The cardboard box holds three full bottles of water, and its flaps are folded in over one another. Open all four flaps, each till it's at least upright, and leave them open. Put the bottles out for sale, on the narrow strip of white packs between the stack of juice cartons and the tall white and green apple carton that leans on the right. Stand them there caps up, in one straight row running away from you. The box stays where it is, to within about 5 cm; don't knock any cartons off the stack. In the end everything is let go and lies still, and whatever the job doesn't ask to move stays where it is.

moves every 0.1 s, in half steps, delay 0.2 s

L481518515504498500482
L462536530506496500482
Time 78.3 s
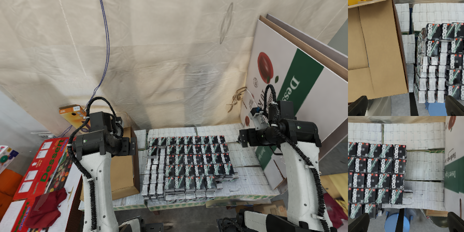C548 R575636339497588548600501506094 L439639333498589545600501504094

L446552543510494501490
L460530540512498501500
L461528550516500501481
L457530556520500501482
L445546559518498501491
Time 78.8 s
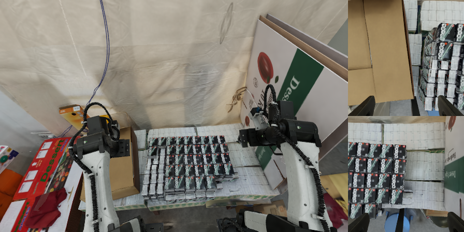C548 R575636339497588548600501506094 L432647335495590544600501509072

L457532550514500501500
L459530556518502503481
L455532558520502503481
L445544559518498501491
L455532550516500501500
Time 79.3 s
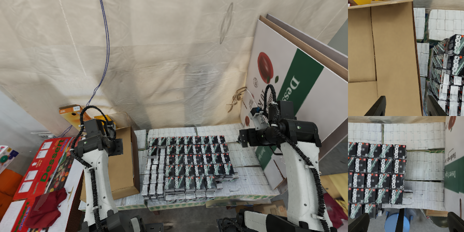C548 R575636339497588548600501506094 L424655342493587549599501512045

L455530554516500503482
L453530556520500503482
L443542561520498503490
L455534548516500501500
L455530552516500503484
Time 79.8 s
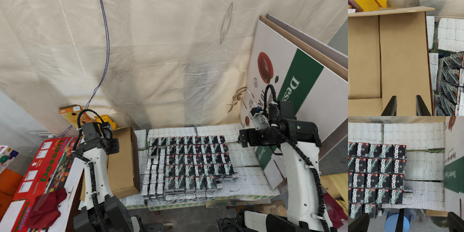C548 R575636339497588548600501506094 L415664350491584553599501516023

L451528558518500503484
L443538563520498503493
L442544571518498503494
L446536579518500503495
L452522582518500503500
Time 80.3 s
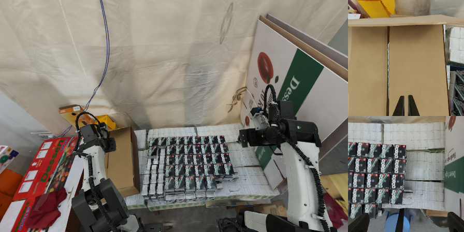C548 R575636339497588548600501506094 L407672357489581557598500519005

L451504592520500503500
L451484602524500505500
L453476604524500505500
L463472604524502505500
L469468605522502503500
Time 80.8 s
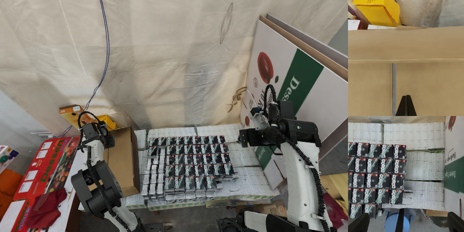C548 R575636339497588548600501506094 L399682369488580559598500520000

L475466597522502503500
L483466601522502501500
L489468604522502499500
L486472609522502497500
L488488608521502487500
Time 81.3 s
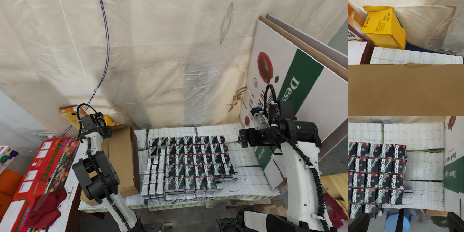C548 R575636339497588548600501506094 L390679387485574566598501521000

L489502604521502477500
L493516600520502471500
L501516568513502475500
L514512509503504472514
L524506457496508470512
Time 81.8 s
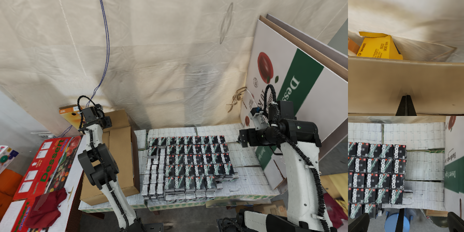C548 R575636339497588548600501506094 L386679406489567574597492522000

L529502437494510470509
L524494415490508467512
L521470409494508468512
L520456419497508472507
L526460417497510472513
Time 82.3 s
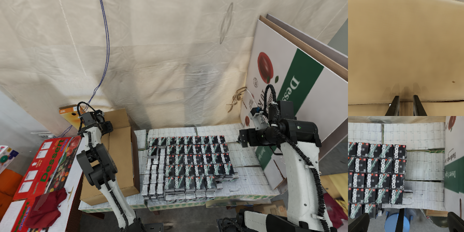C548 R575636339497588548600501506094 L389688399503573568595477521020

L532470414496514470512
L534480416493514472506
L535482410492514470513
L535480410492514470513
L536478414493514472507
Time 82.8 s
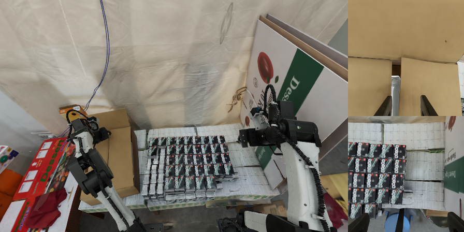C548 R575636339497588548600501506094 L391686383517575564590462521038

L531476438497512478500
L533476446499512480513
L533476452501512482512
L531476452499510482506
L524472455501508484500
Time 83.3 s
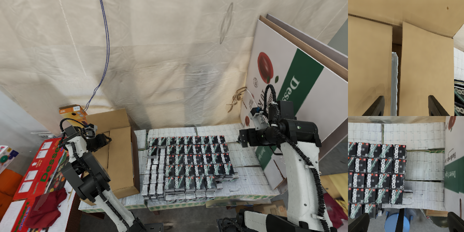C548 R575636339497588548600501506094 L394687371529576558586452520056

L522472461503508484500
L522470465503508486500
L524472467503506486500
L524472467503506486500
L524472469503506486500
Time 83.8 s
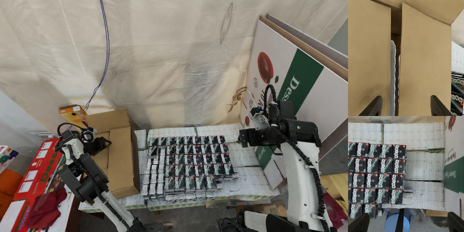C548 R575636339497588548600501506094 L395688366534576556583448519059

L519472473503506488500
L519470479505504490500
L519470483504504492500
L517470487504504492500
L517470487504502492500
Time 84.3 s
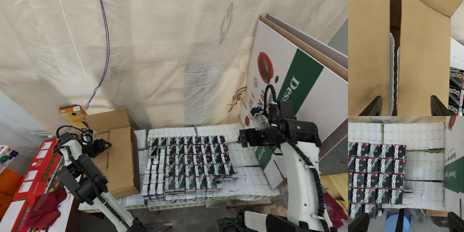C548 R575636339497588548600501506094 L396688363538575554582446519059

L515470489506502492500
L515470489506502492500
L512474491504502494500
L510484493
L506496496
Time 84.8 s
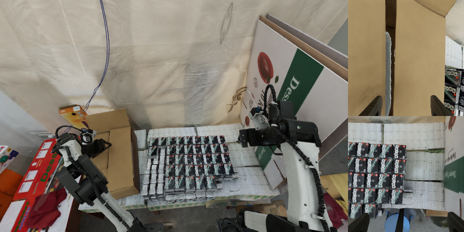C548 R575636339497588548600501506094 L397686362539574554581444518059

L504502498
hold
L498504500
L498504500
L498504500
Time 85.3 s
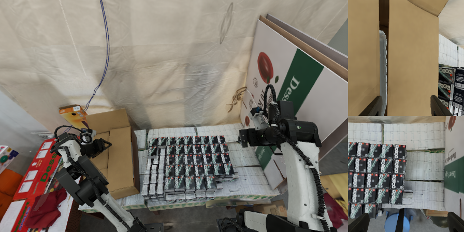C548 R575636339497588548600501506094 L398683361541573555580442517059

L498504500
L498504500
hold
L498504500
hold
L503518510
L509532520500496500500
L515540527
L512540533
L514534539504498504500
L514532539504498506500
L514536535
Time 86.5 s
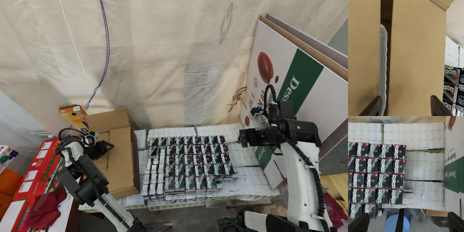C548 R575636339497588548600501506094 L400689361542573554578441519059

L514536535
L512500531
L513464527
L525426525
L537390528502498506500
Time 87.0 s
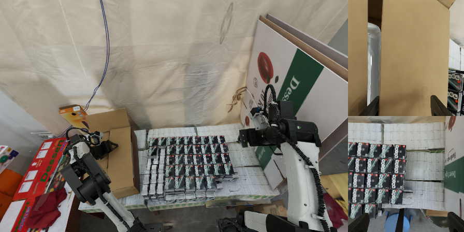C548 R575636339497588548600501506094 L404693364542572555578440519059

L568364536506500506500
L600360539506500504500
L608390534
L597418529
L579438526496494500500
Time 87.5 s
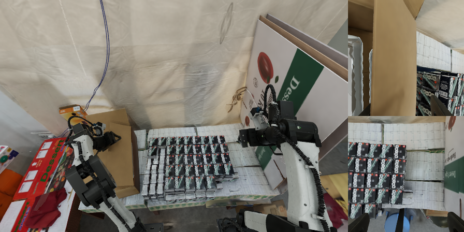C548 R575636339497588548600501506094 L411678368540573556580443517059

L549458521496492500500
L555464523498492502500
L565466525502492504500
L583468530504494508500
L563472527506494508500
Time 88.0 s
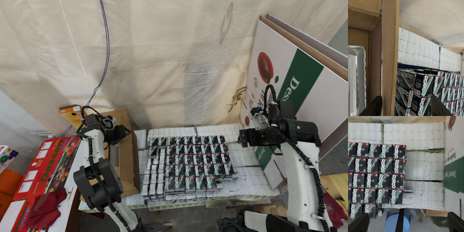C548 R575636339497588548600501506094 L429669371542573553579441518059

L556488531505492510500
L554504533507490514500
L564516535507490518500
L554506535509492516500
L500462530513488529500
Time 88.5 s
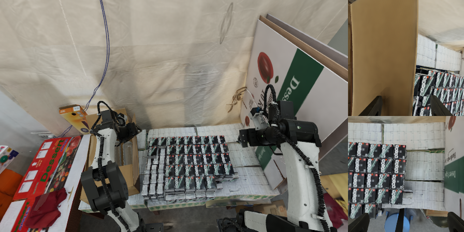C548 R575636339497588548600501506094 L444669373540576551581444519059

L447424521514486541500
L421412512510482547500
L416414500504480546500
L421450482490470536491
L427480472479464525491
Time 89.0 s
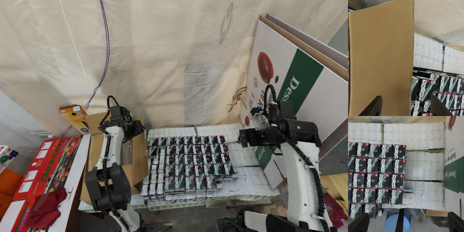C548 R575636339497588548600501506094 L445665375527581552588457521059

L431496470471458519488
L431504472469452514493
L429516474467450512489
L429534470463448510492
L431536470463448510489
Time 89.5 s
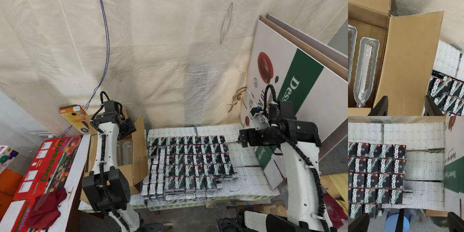C548 R575636339497588548600501506094 L436659370511588546587469538044

L433532471463448512493
L437530471465448512490
L440532469465448512493
L442536467465448514490
L444538467465448516493
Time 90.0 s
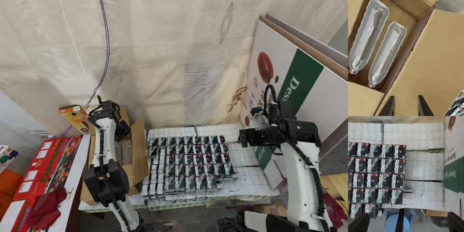C548 R575636339497588548600501506094 L426665363499597526573483567026

L448540467469446520493
L450540465475446525500
L452542465478444531495
L454550464478444533500
L458554464478444535495
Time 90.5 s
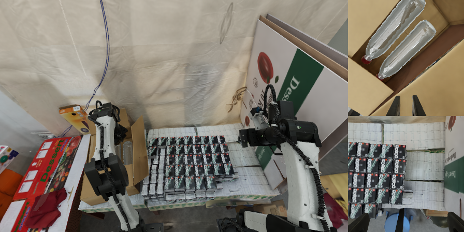C548 R575636339497588548600501506094 L420671358489599508552498586015

L461552470480446535500
L463556474480446537500
L467560476480448537500
L471560476480452537500
L475552479482456535500
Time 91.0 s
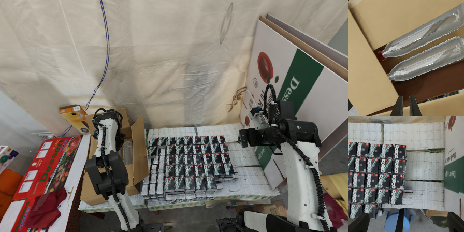C548 R575636339497588548600501506094 L415679350477597491522514597009

L475542483486462533500
L479530489489474527500
L483526489489480525491
L485526489487484523491
L485528487485484523500
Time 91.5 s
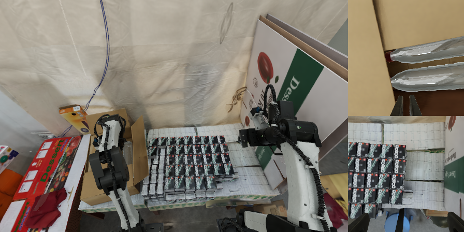C548 R575636339497588548600501506094 L413686346472594479498521598009

L485530485485484521500
L485530483483484521500
L487528483483484521500
L487522485483490519500
L489516485485494517500
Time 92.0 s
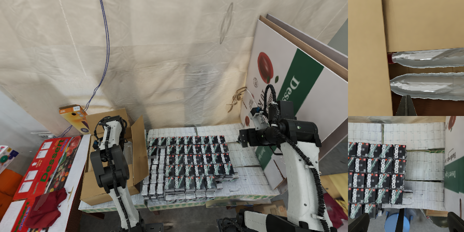C548 R575636339497588548600501506094 L411689345470592474486523596000

L491510488485498515500
L491508488485500515500
L491508488485500515500
L491508488485500515500
L493508488485502511500
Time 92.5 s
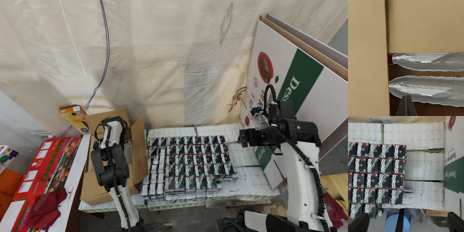C548 R575636339497588548600501506094 L411690345469591472482523596000

L493502490489502509500
L494498494494500506500
L496496496
hold
hold
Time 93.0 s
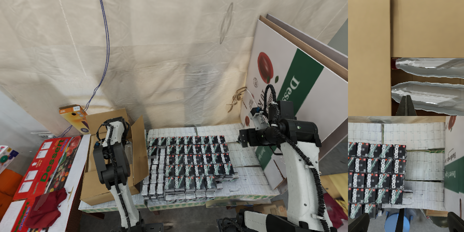C548 R575636339497588548600501506094 L410692344464587467481528594000

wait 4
L500498504
L500498504
L500498504
hold
hold
hold
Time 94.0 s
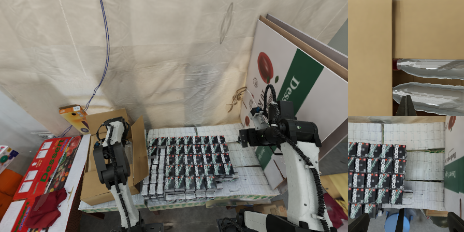C548 R575636339497588548600501506094 L410691343463587466480529594000

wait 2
L499528486488500495500
L495554472476500491500
L496556470474498491500
L494564460469498486500
L491566449465498486500
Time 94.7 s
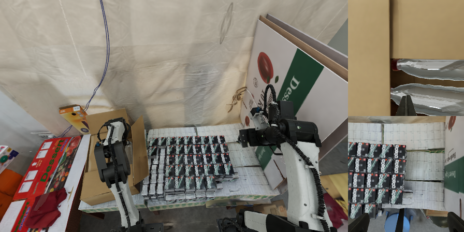C548 R575636339497588548600501506094 L410695343464585462481533592000

L490554453469498486500
L494516458480498491500
L500474464494500496500
L504434462504500500500
L504404458512500503500
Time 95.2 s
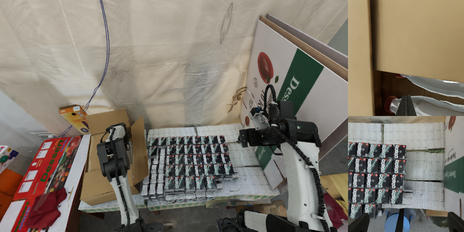C548 R575636339497588548600501506094 L409706338469580449482548586000

L505378448520504503500
L507370434522508501500
L515382403514518495500
L518400379505528488500
L521432367497532486500
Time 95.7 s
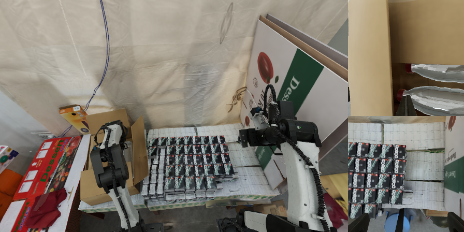C548 R575636339497588548600501506094 L410692335466585460483536592000

L521460365489532485500
L520476389493530486500
L519484407503534490500
L516490419510534493500
L514494431514532495500
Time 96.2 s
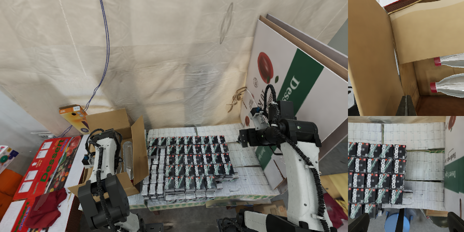C548 R575636339497588548600501506094 L413676313464589471502531595000

L504498466514522497500
L501506480514520497500
L501512484514518499500
L503514478514516499500
L501506484518514501500
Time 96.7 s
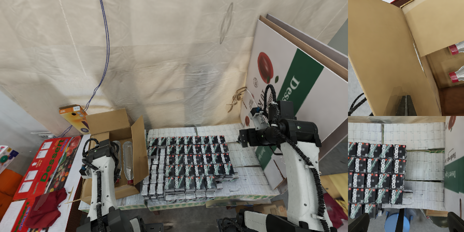C548 R575636339497588548600501506094 L416674300464591479518529594000

L499506490516512501500
L498508492514512501500
L498510492514512501500
L498508492514510501500
L498506494514508503500
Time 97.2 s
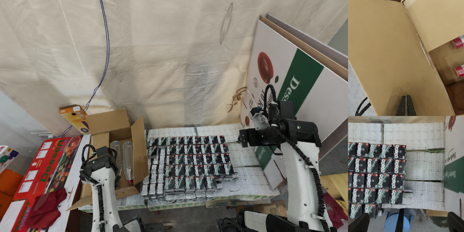C548 R575636339497588548600501506094 L417675296464592484525526593000

L498506502514506503500
L498508506512504503500
L495506510512502503500
L495506510512502503500
L495506510512500503500
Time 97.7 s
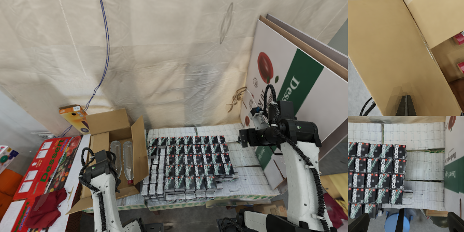C548 R575636339497588548600501506094 L418675293464592487529525592000

L495506510514500503500
L495504510512500503500
L495502510510500503500
L496500508
L496500506
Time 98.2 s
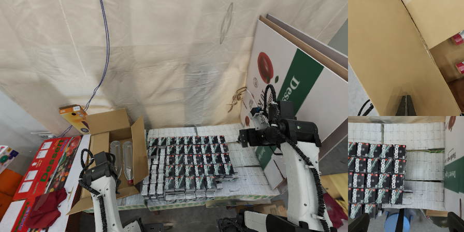C548 R575636339497588548600501506094 L418676293464593490529522593000

L498500502
hold
hold
hold
L497494528500514504500
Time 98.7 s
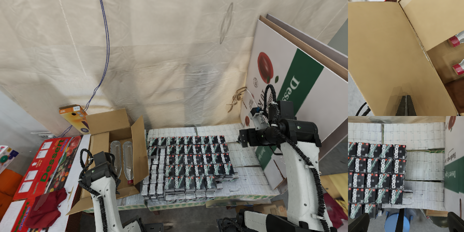C548 R575636339497588548600501506094 L417676294463593492529520593000

L493488558500528508500
L493488560500528508500
L488480577501534512500
L481470589503538514500
L482470579503534514500
L480476585503536516500
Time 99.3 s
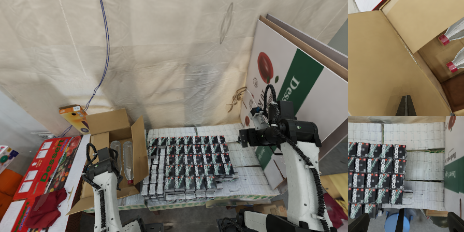C548 R575636339497588548600501506094 L418677300462592495540521589000

L477480589503542518500
L480480577503534516500
L478484585503536520500
L475490593501538522500
L478490583499532520500
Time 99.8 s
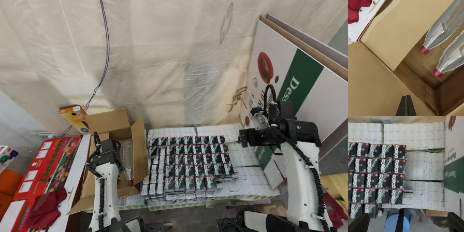C548 R575636339497588548600501506094 L416676314458591505560523577000

L475498589499534522500
L473502595497536524500
L476500587499532524500
L473508591497532524500
L471508597499536526500
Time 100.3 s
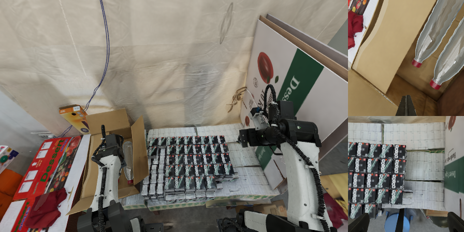C548 R575636339497588548600501506094 L413679325454588510571530563000

L473508589499532524500
L475512595499534524500
L475512601499536526500
L477510593499532524500
L475512597499534524500
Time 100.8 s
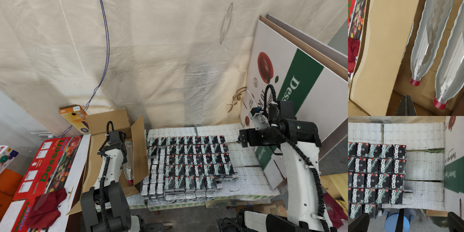C548 R575636339497588548600501506094 L409686338449585515580541544000

L475510603501536526500
L477506597501532524500
L468520584501528522500
L458530574501524522500
L461524562503518520500
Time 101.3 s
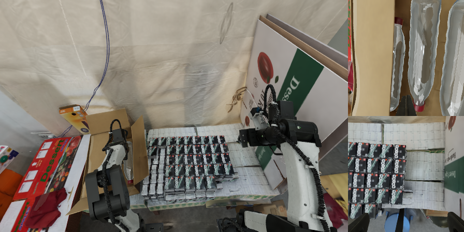C548 R575636339497588548600501506094 L406693349446581520583549526000

L452536542503510518500
L441544523505504516500
L433560509503500516500
L444506503501500512500
L455438510501500510500
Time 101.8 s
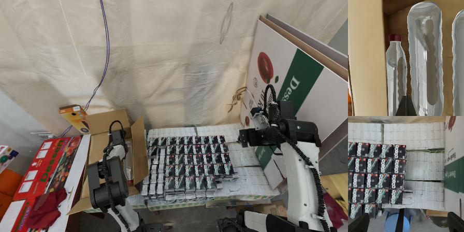C548 R575636339497588548600501506094 L400700357442577527582556516000

L447384513508502508500
L431350512510500509500
L402350501510500509500
L406386499509496512500
L383402484505492514500
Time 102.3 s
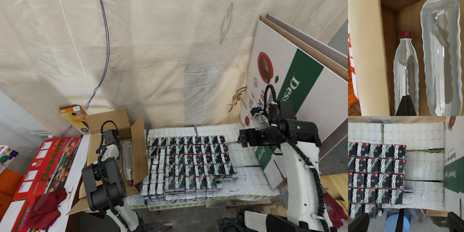C548 R575636339497588548600501506094 L393694355444579526582555512000

L399438475498496508500
L411446487
L414456496
L418486498498506500500
L416508500498506498500
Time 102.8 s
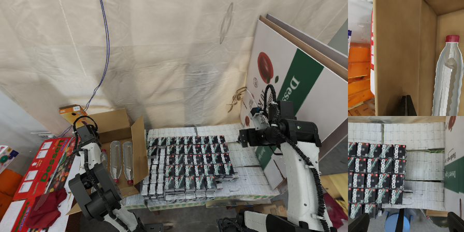C548 R575636339497588548600501506094 L373678351438574525578560519000

L414520500498506498500
L436514507500506498500
L493506518507506490515
L545496528511506481515
L563494529511506477511
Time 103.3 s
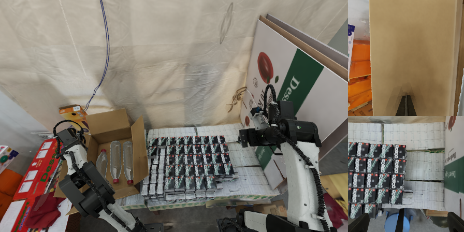C548 R575636339497588548600501506094 L357679345439576523579559517002

L581490526513504473515
L595482527518502469515
L589476525518500471508
L595488519518500467516
L601504515514498463516
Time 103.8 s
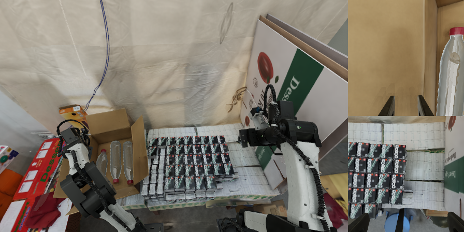C548 R575636339497588548600501506094 L367680347450583527587547517028

L591512513512498465509
L591516515510498464518
L583518516512498465518
L581516516510498466509
L561508513509498474500
